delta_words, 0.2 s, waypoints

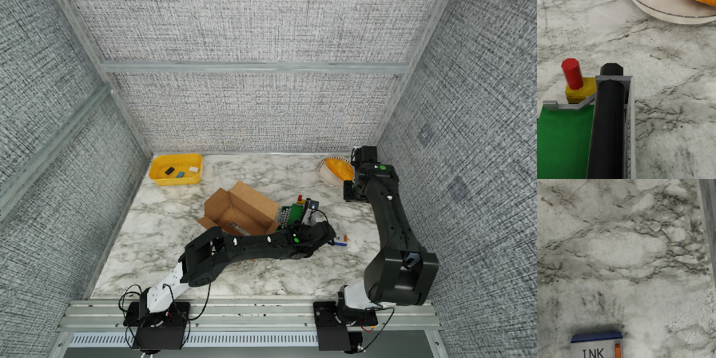R 312 655 454, 21 91 36, 97 -16 -17, 37. L 157 757 422, 25 50 83, 96 -1 -28, 4. Camera 873, 0 78 63, 100 0 0

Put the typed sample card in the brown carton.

R right 0 tipaway 0 open 1 L left 3 up 2 near 1 tipaway 0 close 4
